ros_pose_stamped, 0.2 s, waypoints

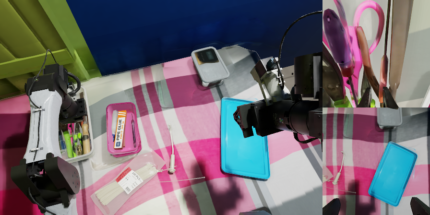R 270 -275 305, 46 -1 -89, 0 -100 1, 92. L 497 208 40, -1 1 -100, -3 -100 -1, 18. Camera 151 -6 757, 39 -12 -91, -28 -96 0
right_pose: {position: {x: 0.2705, y: -0.2750, z: 0.3048}, orientation: {x: 0.971, y: 0.000, z: 0.238, w: 0.005}}
right_gripper: {position: 0.0922}
left_pose: {position: {x: 0.4967, y: 0.2083, z: 0.0397}, orientation: {x: -1.000, y: 0.013, z: 0.004, w: 0.005}}
left_gripper: {position: 0.0175}

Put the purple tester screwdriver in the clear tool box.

right_pose: {position: {x: 0.2705, y: -0.2750, z: 0.3049}, orientation: {x: 0.971, y: 0.000, z: 0.238, w: 0.005}}
left_pose: {position: {x: 0.4966, y: 0.2075, z: 0.0409}, orientation: {x: -1.000, y: 0.014, z: 0.002, w: 0.001}}
left_gripper: {position: 0.0235}
